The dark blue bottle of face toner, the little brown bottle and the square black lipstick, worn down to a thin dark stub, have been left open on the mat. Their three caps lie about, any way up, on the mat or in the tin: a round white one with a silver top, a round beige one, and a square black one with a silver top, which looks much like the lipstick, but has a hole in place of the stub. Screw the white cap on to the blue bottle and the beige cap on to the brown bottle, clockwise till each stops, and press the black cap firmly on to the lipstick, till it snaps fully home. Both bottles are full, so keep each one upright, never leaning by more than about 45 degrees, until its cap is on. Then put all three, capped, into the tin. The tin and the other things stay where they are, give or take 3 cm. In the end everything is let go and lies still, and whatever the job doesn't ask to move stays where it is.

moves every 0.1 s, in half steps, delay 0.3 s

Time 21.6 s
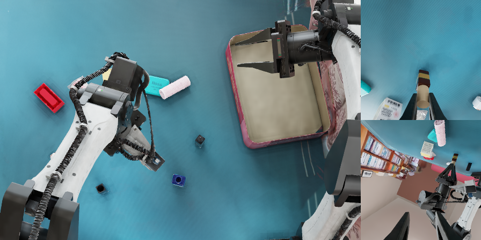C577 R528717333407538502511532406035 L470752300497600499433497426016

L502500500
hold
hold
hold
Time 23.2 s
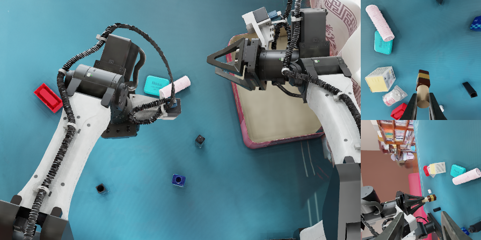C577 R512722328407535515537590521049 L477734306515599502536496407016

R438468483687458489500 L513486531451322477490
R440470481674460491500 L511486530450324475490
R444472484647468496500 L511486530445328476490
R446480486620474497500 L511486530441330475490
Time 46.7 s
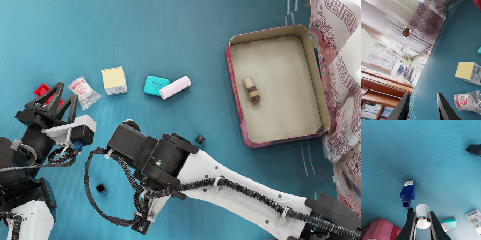C577 R494739276494600503409494540019 L448723317540516590543584466037

R545492490501500486490
R536494490499502486490
R528500493496502487490
R518502493497500491490
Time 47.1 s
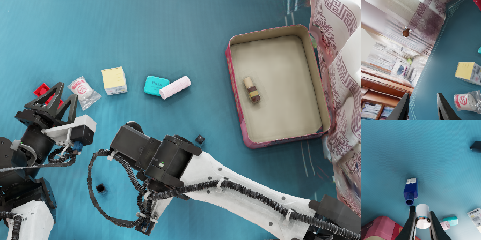C577 R497738276497600505408495540019 L448723317540516590543584466037

R509502496
hold
hold
hold
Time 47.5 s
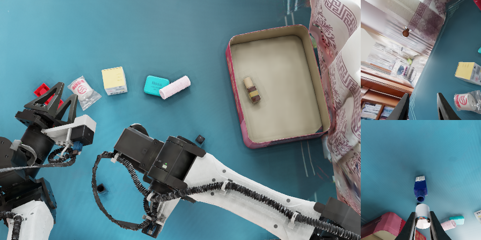C577 R500737275501600504408499540019 L448723317540516590543584466037

hold
R499508504
R501514508
R499518508
R494520509
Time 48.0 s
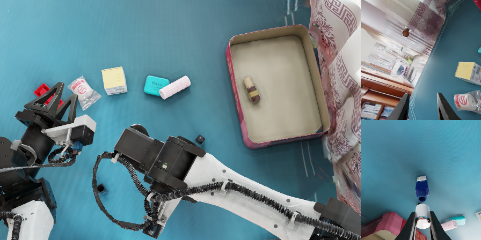C577 R501738275502600503408501540019 L448723317540516590543584466037

R490522512
R485524514505500505490
R483522515505500505490
R485524516505500505490
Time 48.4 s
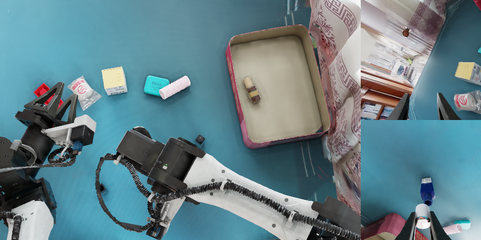C577 R502741274504600502408503539019 L448723317540516590543584466037

R490524510
R486516512
R481510513503502507490
R481508513503502507490
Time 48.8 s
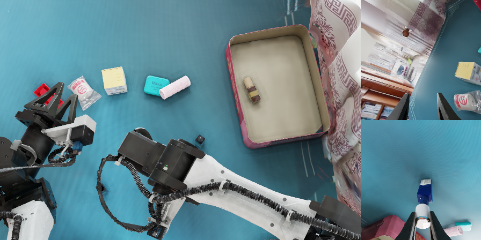C577 R503743274505600503408503539019 L448723317540516590543584466037

R481508513
R483508513
R486508512
R490508508
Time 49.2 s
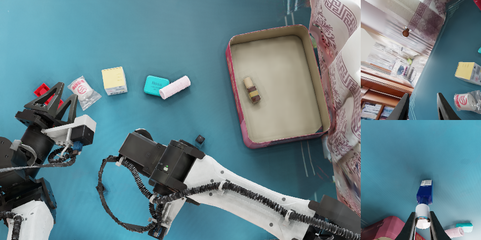C577 R502743274504600503408502539019 L448723317540516590543584466037

R495506505
R497502504
hold
hold
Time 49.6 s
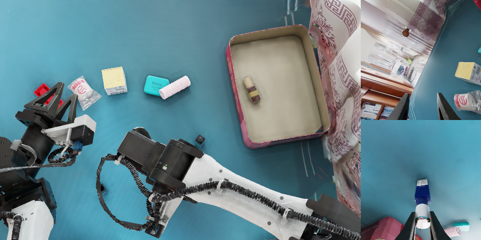C577 R501744275502600504408500540019 L448723317540516590543584466037

R500508500
R498516502
R502526498498504498490
R509532496497508495490
R511526494499544496490
R511522496500580498490
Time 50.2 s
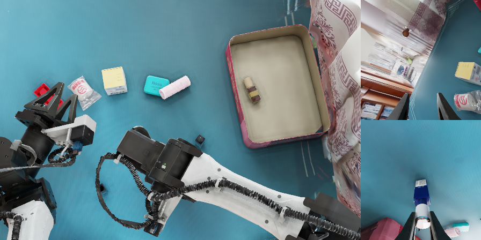C577 R500745276502600504408500540019 L448723317540516590543584466037

R511522496500620500490
R511522494500646500490
R511520494502664502490
R511522494502672500490
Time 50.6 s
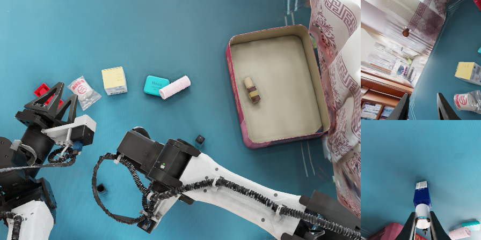C577 R500746276502600504428499569019 L448723317540516590543583466037

R511522494502676500490
R514520492500678502490
R509514494502680502490
R509514494502680502490
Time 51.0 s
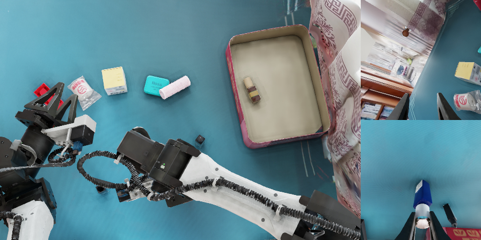C577 R500747276502600504488496599019 L448723317540516590543583466037

R509514494502680502490
R509514494501680504490
R509514494501680504490
R509514494502680502490
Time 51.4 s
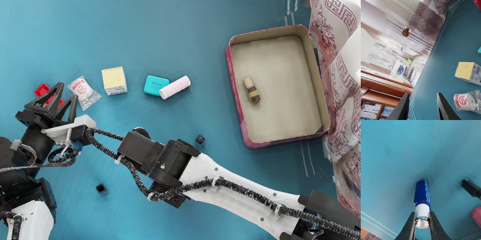C577 R500747277502600504566496575019 L448723317540516590543583466037

R510514492500680502490
R512514492500680502490
R512514490500662502490
R512514490498646500490
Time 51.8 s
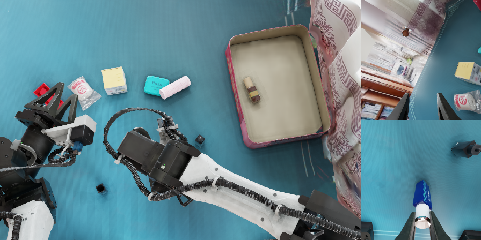C577 R500747278501600505600500490019 L448723317540516590543583466037

R512514488496610499490
R512516488496584499490
R506506489496552499490
R502498490498532502490
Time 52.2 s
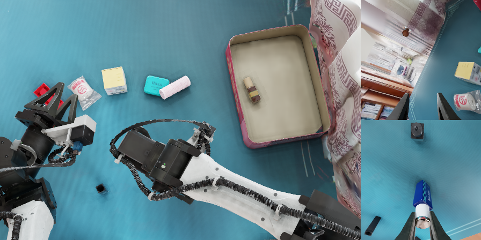C577 R501747278501600505573503432019 L448723317540516590543583466037

R502490490496518501490
R502484490496510501490
R502484490496506499490
R502484490
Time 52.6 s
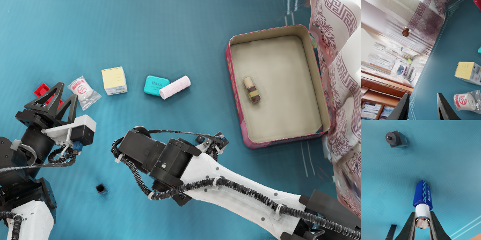C577 R501747278501600506562504421019 L448723317540516590543583466037

R502484490
R502484490
R502484490
R502486490
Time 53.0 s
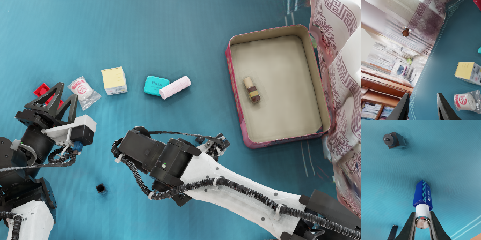C577 R501747278501600505560503420019 L448723317540516590543583466037

R502490490
R501494492
R501494496
R498496498
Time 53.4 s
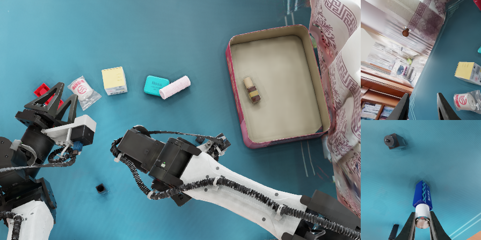C577 R502745278503600505559502420019 L448723317540516590543583466037

R498496500
R498496502
R498496502
R498496502
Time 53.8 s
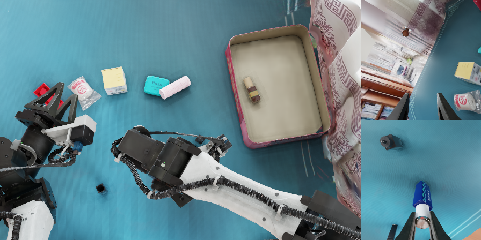C577 R502745277503600504559502419019 L448723317540516590543583466037

R498496502
R498496502
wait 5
R500488500 L514504499494502491520
R500474500 L527506495489504484520
R514450525506478509490 L563504489483512471511
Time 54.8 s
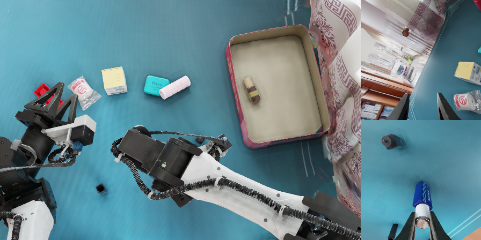C577 R502745278502600504559502419019 L448723317540516590543583466037

R530432546511458516490 L595498482479520460500
R551422580521416530490 L632486477480530454500
R559420604531382540490 L651476474481536448500
R560432608536378539490 L662478470479540447500
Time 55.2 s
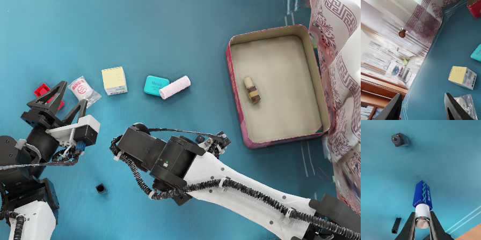C577 R503736282493599508566510426019 L459725315550518585549575455057

R550450605536386537490 L662476468481540448500
R533468589531402532490 L647488474478534453500
R514468580529418530490 L632498477477530459500
R493470564526436527490 L604494488484520467500
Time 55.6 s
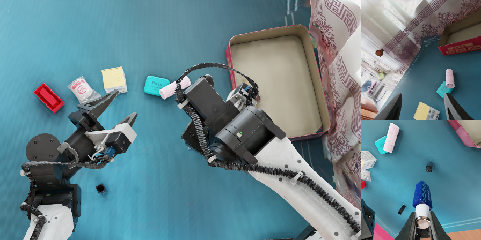C577 R515724297474596513585530457019 L483726310572515568550557434057

R487482550519450520490 L586490497489516472500
R486498530510466514490 L559470511500506478500
R486506520506478509490 L545456522509502483500
R485508514503486507490 L526446525515498486500
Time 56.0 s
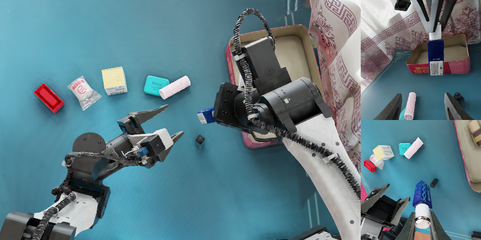C577 R520718307459590514589543487019 L503734303584517551543535417057

R487510514501492504490 L516454523514498488500
R489510514501494504490 L511464516512498490500
R489510514501496504490 L510466514512498492500
R491508515 L510466514512498492500
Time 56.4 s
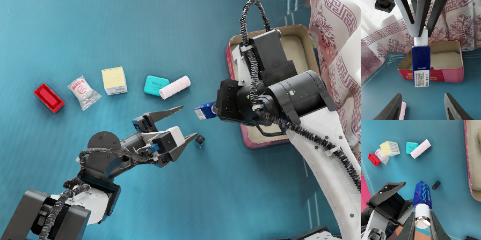C577 R519718308456589513589545494018 L507732304586514549543532416057

R493504515 L510466514512498492500
R496500513 L510468512511498494500
R496498511 L507478507507500495500
R497498508 L503490505
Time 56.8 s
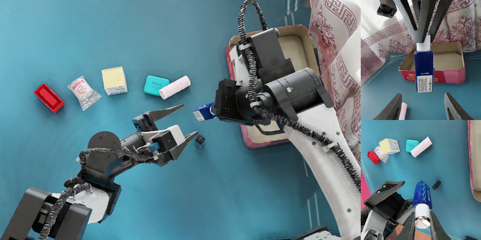C577 R519719308455589510589546495018 L507731305586512550544533417057

R499500504
hold
hold
hold
